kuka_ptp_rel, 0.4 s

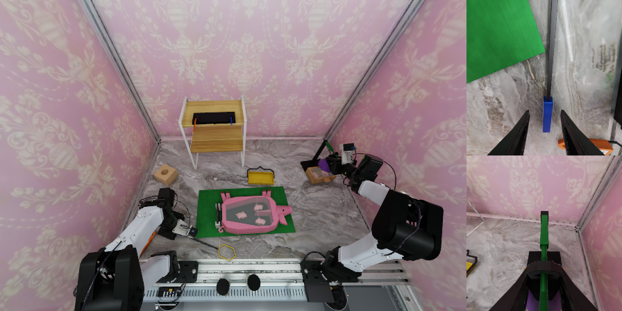R joints -26 95 51 18 -33 -15, 445 -426 166, 91 15 -39, 16 -99 0, 40. L joints 6 70 31 -53 2 114, 148 317 28, -2 -3 -100, -95 31 1, 47. Camera -51 64 797, 63 0 -77, 0 -100 0

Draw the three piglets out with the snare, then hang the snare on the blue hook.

R: GRIP(29.8)
L: PTP_REL {A1 0.18, A2 0.00, A3 0.06, A4 -0.12, A5 -0.01, A6 0.16}
L: GRIP(45.9)
